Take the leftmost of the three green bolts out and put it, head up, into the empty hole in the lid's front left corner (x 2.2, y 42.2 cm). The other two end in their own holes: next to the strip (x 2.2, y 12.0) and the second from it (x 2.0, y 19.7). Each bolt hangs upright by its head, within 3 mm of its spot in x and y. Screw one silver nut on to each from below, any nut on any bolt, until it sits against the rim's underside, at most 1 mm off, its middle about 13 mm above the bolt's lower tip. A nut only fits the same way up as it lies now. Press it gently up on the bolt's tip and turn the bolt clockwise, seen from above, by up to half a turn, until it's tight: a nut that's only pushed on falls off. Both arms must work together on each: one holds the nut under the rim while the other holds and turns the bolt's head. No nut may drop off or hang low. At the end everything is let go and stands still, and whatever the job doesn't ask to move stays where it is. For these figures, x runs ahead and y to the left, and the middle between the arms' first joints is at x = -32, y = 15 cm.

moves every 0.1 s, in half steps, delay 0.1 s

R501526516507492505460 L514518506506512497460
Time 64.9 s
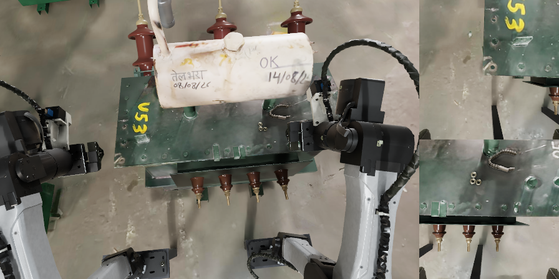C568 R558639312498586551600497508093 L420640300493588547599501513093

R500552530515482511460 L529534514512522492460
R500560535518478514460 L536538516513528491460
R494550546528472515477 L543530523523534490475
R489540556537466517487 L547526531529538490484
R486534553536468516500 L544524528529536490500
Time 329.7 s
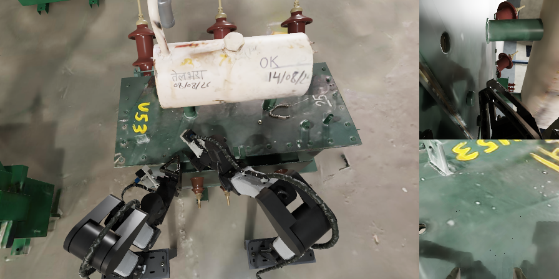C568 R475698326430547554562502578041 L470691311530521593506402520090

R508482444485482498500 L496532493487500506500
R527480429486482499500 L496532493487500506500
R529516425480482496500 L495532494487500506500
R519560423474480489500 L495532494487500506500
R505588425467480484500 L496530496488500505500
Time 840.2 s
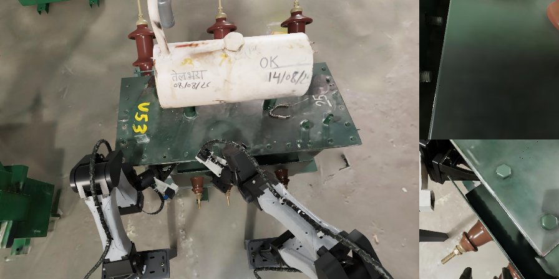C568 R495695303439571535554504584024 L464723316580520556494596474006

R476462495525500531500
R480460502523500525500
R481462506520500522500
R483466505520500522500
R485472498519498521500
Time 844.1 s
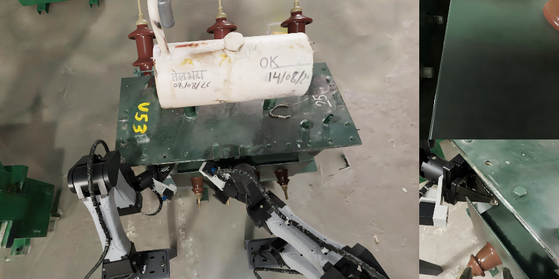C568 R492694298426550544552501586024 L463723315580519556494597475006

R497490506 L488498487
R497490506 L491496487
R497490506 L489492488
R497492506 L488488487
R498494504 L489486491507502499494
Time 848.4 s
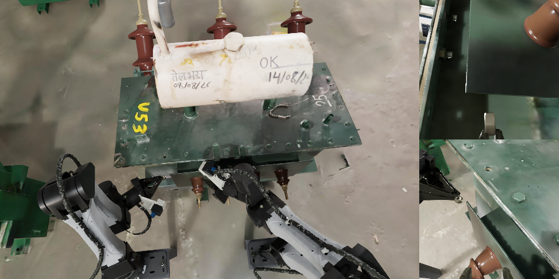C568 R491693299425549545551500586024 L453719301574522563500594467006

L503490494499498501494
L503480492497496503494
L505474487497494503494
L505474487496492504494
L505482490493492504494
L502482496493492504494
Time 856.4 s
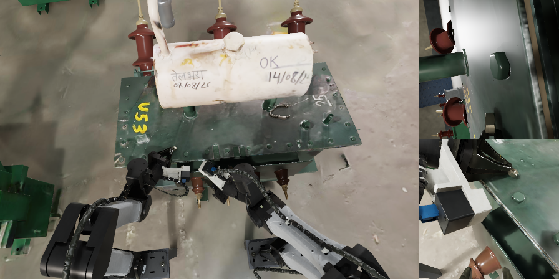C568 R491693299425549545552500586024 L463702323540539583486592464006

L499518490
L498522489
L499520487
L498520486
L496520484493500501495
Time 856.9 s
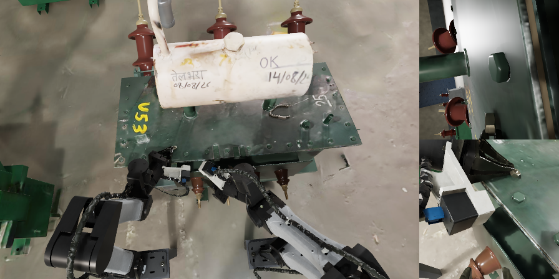C568 R491693299425549545552500586024 L463703324540537584487593466006

L498520483493500501495
L498520483493500501495
L498520483493500501495
L498520483493500501495
L498520483493500501495
L498518486493500501495
L498518489493500501495
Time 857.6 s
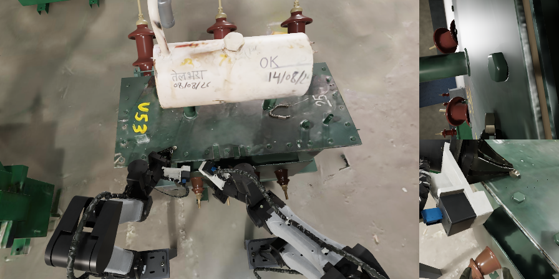C568 R491693299425549545552500586024 L463703324540536584487593467006

L498518489493500501495
L498518489493500501495
L499518490493500501495
L499518490491500502495
L499518490491500502495
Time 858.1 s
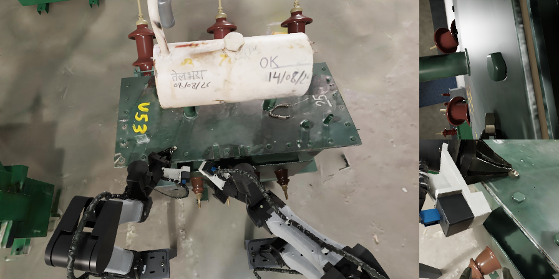C568 R491693299425549545552500586024 L463702323540536585487593467006

L498518491491500502495
L500500500500500500495
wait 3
L500500500500500500514
hold
hold
L499512496496500501489
L499512496494500500492
L499510496496500501495
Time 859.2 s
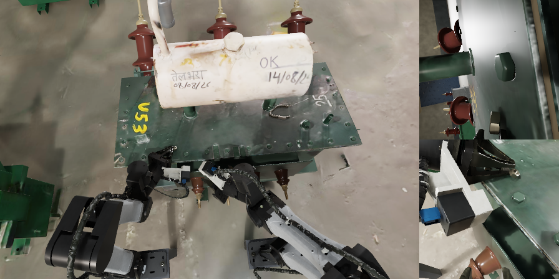C568 R491693299425549545552500586024 L464702324540534585487594469010

L499506499
L499504499
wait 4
L499500499
L500498500499500501508
L500498500499500501508
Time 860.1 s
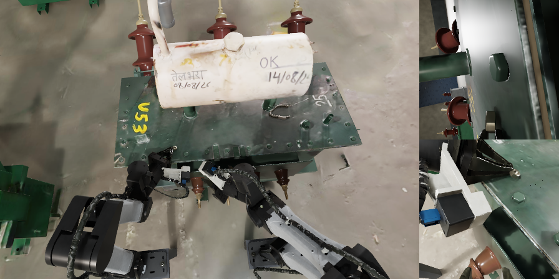C568 R491693299425549545552500586024 L463702324540535585487594468008

L500496500499500501511
L499498499497500500506
L497498497
L496498496
L495496491
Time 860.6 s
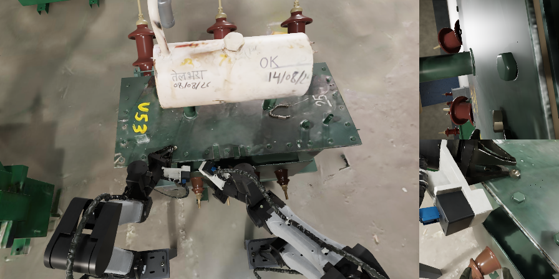C568 R491693299425549545552500586024 L464701324540534585487594468019

L493494490
L492492488
L491490487
L488486484
L487484485
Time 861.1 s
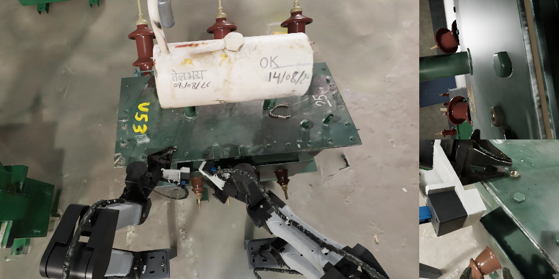C568 R491693299425549545552500586024 L463701322540536584487593466019

L491484490
L494484497
L497486500
L496484501506502500500
L496484501506502500500
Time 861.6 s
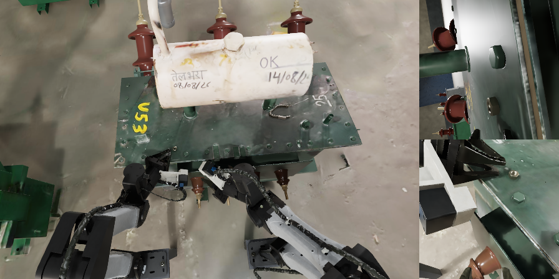C568 R491693299425549545552500586024 L462701320540538584487593464019

L497484503
L497484503506502500500
L497484503507502502500
L497484503507502502500
L497484503507502502500
L497484503506502500500
L497484503506502500500
L499486501
L499486501506502500500
L500486503506502500500
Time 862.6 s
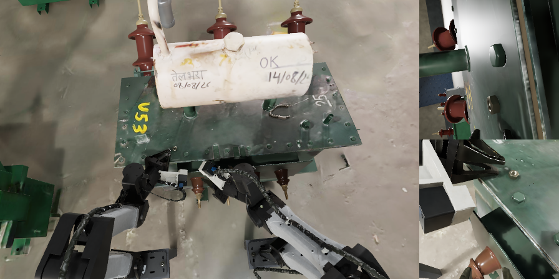C568 R491693299425549545552500586024 L462701320540538584487593464019

L500486503506502500500
L498486504506502500500
L497486503506502500500
L498486504506500500500
L498486504507500502500
L500486503507500502500
L500486503506500500500
L498486504506500500500
L498484504507500502500
L498484504507500502500
L497482500504502502500
L496478496501502501500
L496474493500500503500
L493474490499500501500
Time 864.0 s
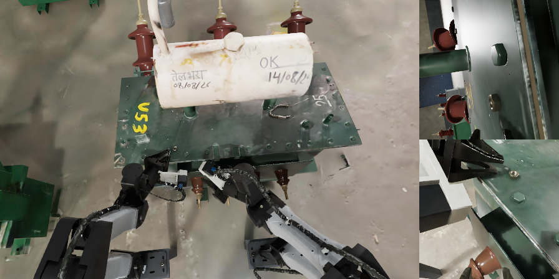C568 R491693299425549545552500586024 L461699319540538583487592464019

L491478490
L489480488496498501500
L488480487494496497500
L489478485495496494500
L485478487495492488500
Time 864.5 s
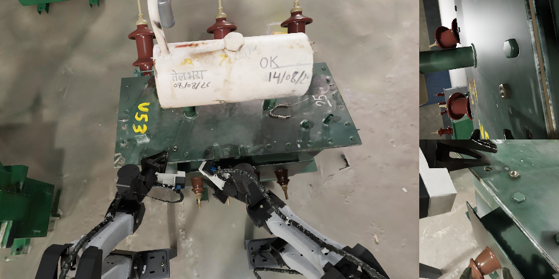C568 R491693299425549545552500586024 L460695316539539583487592463019

L485482484494490484500
L485482481491488481500
L487484480491488478500
L484484479490486474500
L483488478487484471500
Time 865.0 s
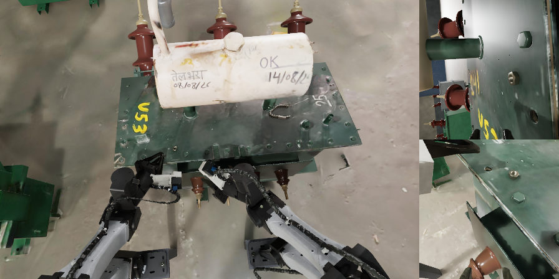C568 R491693299425549545552500586024 L458690313537538585497592460019

L485492481486484470500
L488492484487484468500
L489494485489486470500
L489494485489484470500
L491492487489484467500
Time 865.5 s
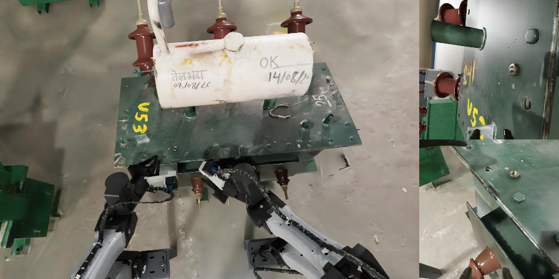C568 R491693299425549545552500586024 L455689310534539586516588454019

L491490490489484467500
L488492490489482464500
L489492488488482463500
L489492488488482463500
L491492490489482461500
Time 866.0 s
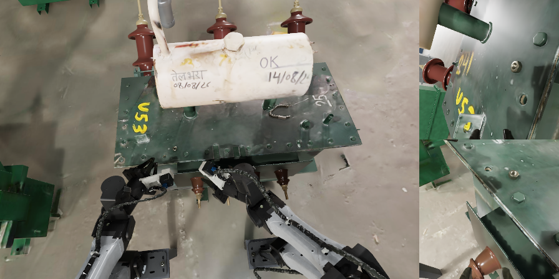C568 R491693299425549545552500586024 L453687308532538587536580452019

L489494491489480461500
L491494490489480461500
L490492492490482463500
L489490494492482464500
L487492495490482466500
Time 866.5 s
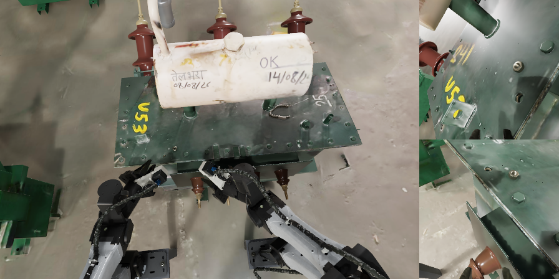C568 R491693299425549545552500586024 L452686306530538588558566452019

L489494494490482466500
L490492495492484464500
L490492495493484466500
L490492495493484466500
L492490497494484467500
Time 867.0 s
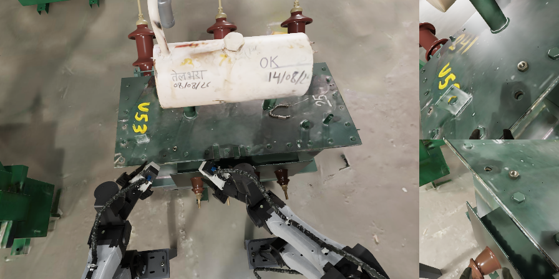C568 R491693299425549545552500586024 L450685306527538589574551456019

L492488497494484467540
L492490497494484467540
L489490497493484466534
L490490498493484466514
L490490498494484467508
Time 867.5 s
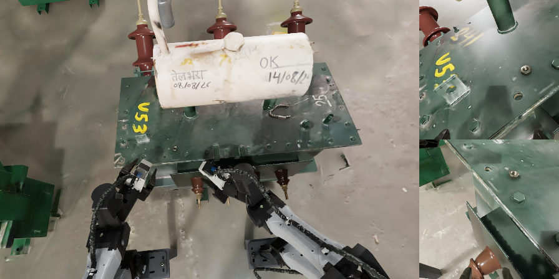C568 R491693299425549545552500586024 L448684305525538589586534462067

L493488498494484467500
L490488498496484466500
L490490498496484466500
R494494503501506499508 L490490498494484467500
R490486504503512500508 L493490498494486467500
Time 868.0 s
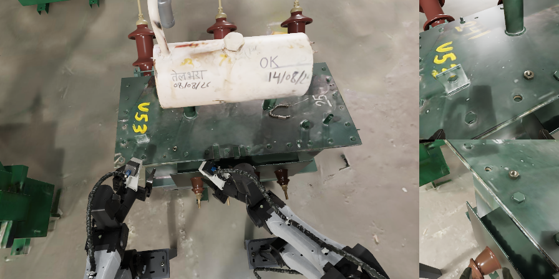C568 R491693299425549545552500586025 L446683305523538590594515470071

R487480506503516500505 L492490500496486469500
R488476511503520503500 L490490501498488472500
R492478515501520501500 L493488501500490476500
R494482517501520501500 L494488500500490479500
R492484518501518501500 L496488501500490479500
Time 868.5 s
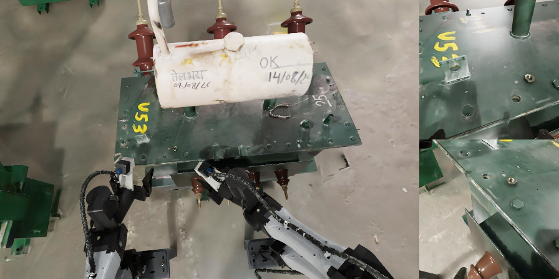C568 R488690299428548551557499582031 L444683304521538590598497478071

R489486518501518501500 L496490501500490479500
R492490515501514501500 L494492503501492483500
R495494513500510500500 L496492501502496490500
R498496510500508500500 L497490503503498494500
R497496508 L497488503
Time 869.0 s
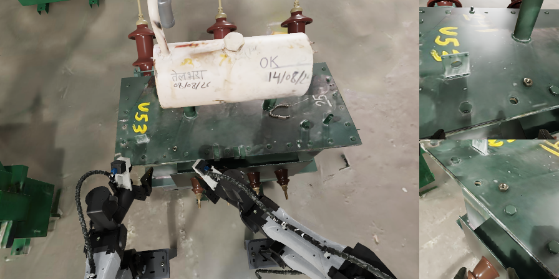C568 R487689300432547556563498578031 L444683304521538590598487483071

R497498506 L497488503
R497498506 L497488503
R496498504 L498488504
R496498504 L498488504
R496498504 L498488504
R496498504 L498488504
R496498504 L498488504
R497500503 L498488504
L498488504
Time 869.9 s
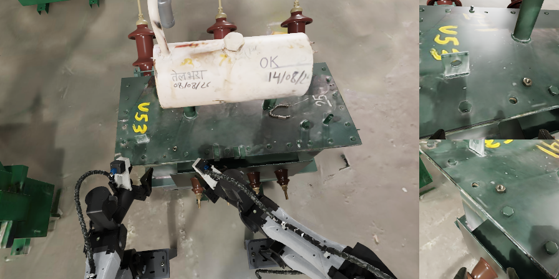C568 R487688301433547557564498577031 L444683304521539590598486483071

L497488503
L497490503
L498490504
L500492503
L500494503
